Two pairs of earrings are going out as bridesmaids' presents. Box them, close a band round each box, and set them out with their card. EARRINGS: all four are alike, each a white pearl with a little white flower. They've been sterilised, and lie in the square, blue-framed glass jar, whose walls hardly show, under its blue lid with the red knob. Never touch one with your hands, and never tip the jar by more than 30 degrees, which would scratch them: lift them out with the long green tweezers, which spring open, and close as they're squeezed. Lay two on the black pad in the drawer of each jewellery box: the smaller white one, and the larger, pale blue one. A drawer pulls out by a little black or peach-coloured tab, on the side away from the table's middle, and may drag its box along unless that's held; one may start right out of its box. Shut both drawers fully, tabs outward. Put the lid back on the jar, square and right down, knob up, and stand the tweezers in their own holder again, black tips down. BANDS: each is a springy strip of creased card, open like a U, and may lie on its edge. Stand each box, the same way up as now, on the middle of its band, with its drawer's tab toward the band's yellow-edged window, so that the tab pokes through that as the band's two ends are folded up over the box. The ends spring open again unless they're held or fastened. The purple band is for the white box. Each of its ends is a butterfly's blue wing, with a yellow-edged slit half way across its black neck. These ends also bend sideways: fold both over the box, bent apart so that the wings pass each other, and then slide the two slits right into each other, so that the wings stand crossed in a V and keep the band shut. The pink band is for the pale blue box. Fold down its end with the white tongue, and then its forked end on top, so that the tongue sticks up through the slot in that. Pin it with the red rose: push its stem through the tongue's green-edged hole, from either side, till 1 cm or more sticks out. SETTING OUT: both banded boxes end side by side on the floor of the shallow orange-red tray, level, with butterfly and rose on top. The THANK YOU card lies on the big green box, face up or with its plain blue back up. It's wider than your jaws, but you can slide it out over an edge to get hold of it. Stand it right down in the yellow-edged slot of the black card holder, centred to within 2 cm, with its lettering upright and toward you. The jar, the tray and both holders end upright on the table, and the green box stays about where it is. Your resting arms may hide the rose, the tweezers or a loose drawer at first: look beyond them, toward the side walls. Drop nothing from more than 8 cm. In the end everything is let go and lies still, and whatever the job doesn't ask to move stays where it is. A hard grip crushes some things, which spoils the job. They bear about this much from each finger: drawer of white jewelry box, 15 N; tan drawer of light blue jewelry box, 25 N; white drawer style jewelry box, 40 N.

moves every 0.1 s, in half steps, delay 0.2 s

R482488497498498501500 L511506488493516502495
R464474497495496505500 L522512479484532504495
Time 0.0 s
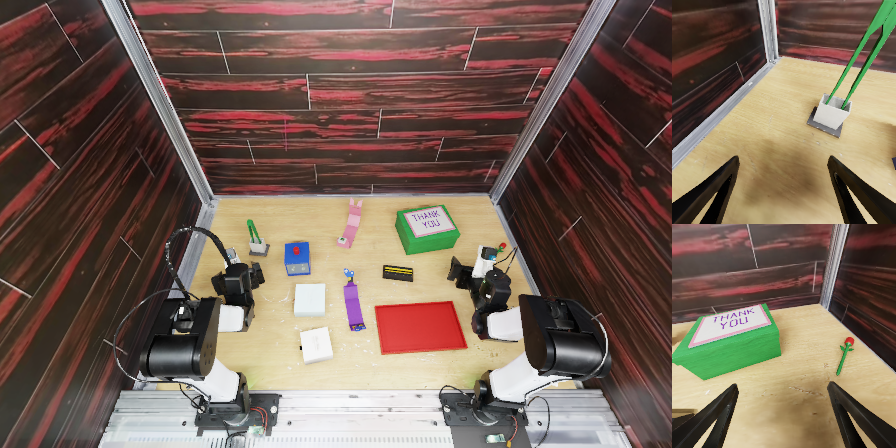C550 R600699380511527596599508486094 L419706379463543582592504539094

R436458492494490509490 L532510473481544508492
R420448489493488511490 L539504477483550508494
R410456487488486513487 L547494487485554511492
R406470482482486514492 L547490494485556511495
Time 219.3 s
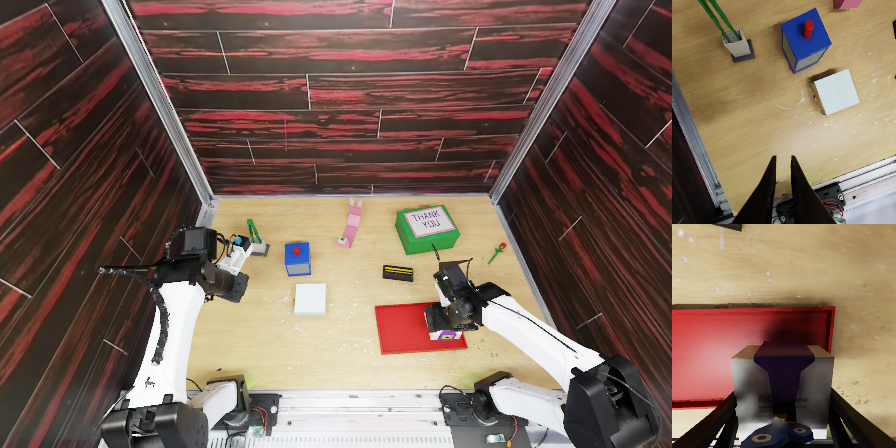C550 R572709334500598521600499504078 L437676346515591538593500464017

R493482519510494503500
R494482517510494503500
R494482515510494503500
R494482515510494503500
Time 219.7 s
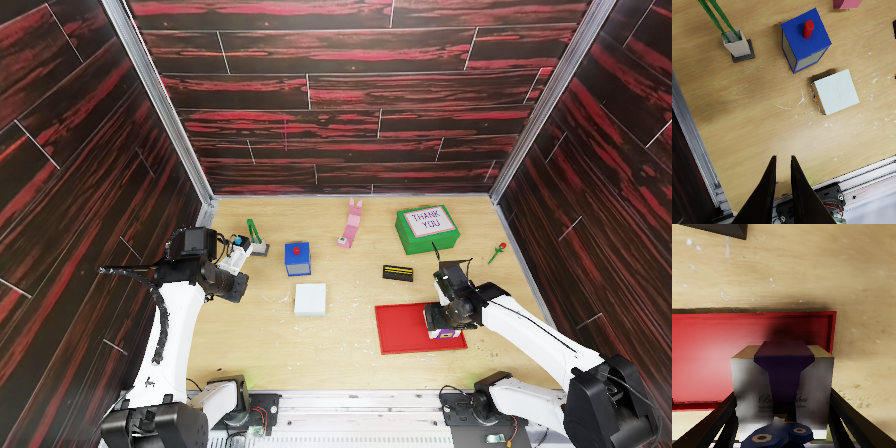C550 R572709335500598522600499504078 L437676346515591538593500464017

R494482515510494503500
R494482517510494503500
R494482515510494503500
R494482515508496502500
R494484515508496502500
R495484513508496502500
R495484513508496502500
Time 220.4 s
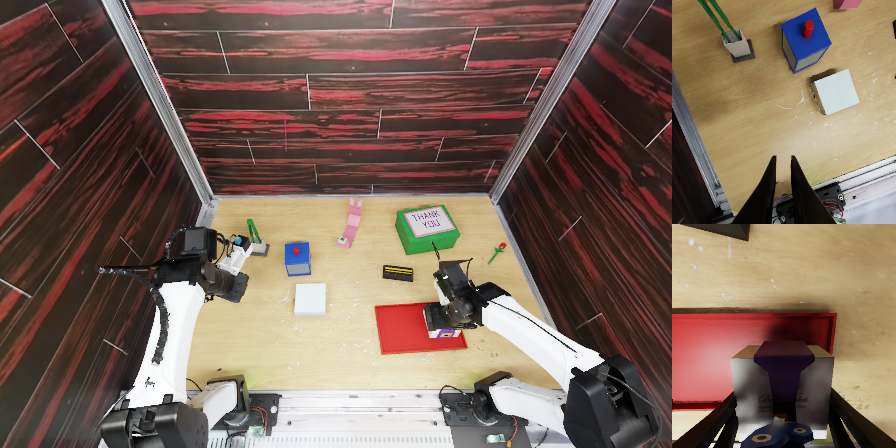C550 R571709335499597523600499505078 L437676346515591538593500464017

R495484513508496502500
R495484513508498502500
R495484513508498502500
R495484513508498502500
R495484513508498502500
R495484513508498502500
R495484513508498502500
R495484513508498502500
R495484513508498502500
R495486511506498502500
R497490510
R498492508
R496492507
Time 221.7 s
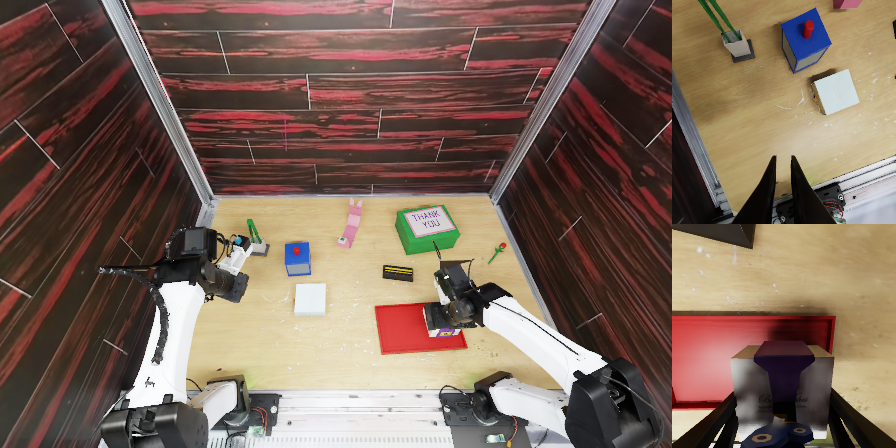C550 R571708336499597524600500506078 L437676346515591538593500464017

R496492507
R498492508
R498492508
R498492508
R496492507
R496492507
R498492508
R498492508
R498492508
R498492508
R496492507
R496492507
R496492507
R498492508
R498492508
R498492508
R498494506
R498494506
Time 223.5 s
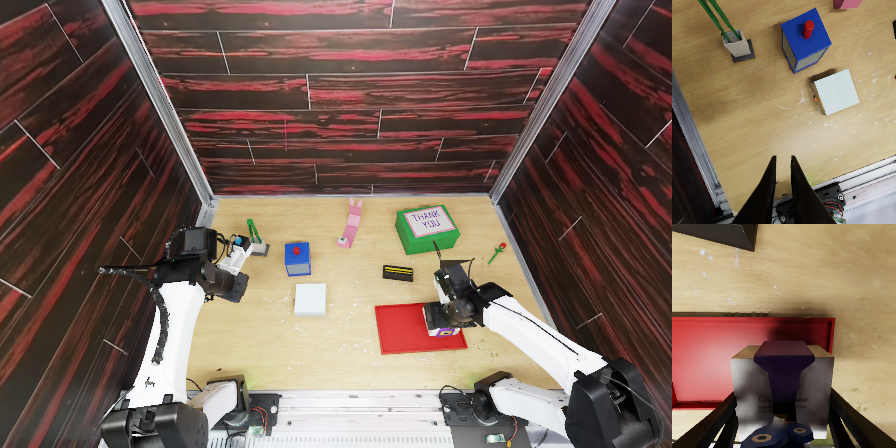C550 R571708336498597525600500506078 L437676346515591538593500464017

R499494504
R499494504
R499494504
R499496504
R499496504
R499496504
R499496504
R501512496500504500500
R505528489498506501500
R511536488499508498500
R520544487500510494500
R517540490500508494500
R514536493500508494500
R512532495499506496500
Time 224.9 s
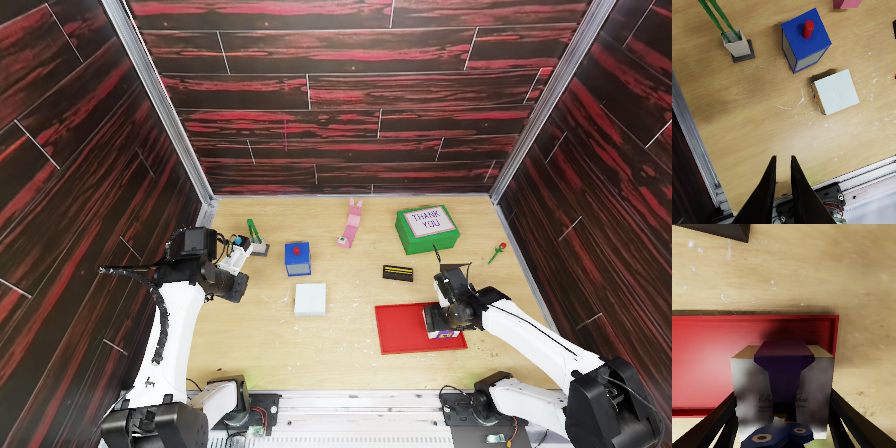C550 R572712335500597525600499504078 L437676346515591538593500464017

R510532494497506495500
R504530491494500498500
R501524488494496500500
R497512495498498501500
